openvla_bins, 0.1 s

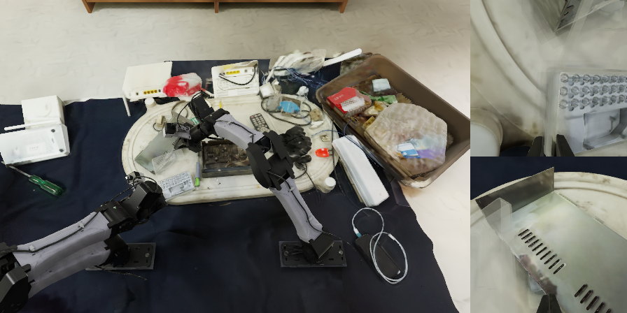R -215 -35 986, -77 43 47, -21 -87 46, 0. L -265 143 923, 12 -11 99, 85 -50 -16, 12. Camera 916, 1 -46 -89

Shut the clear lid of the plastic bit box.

128 128 128 128 128 128 0 128 128 128 127 128 128 33
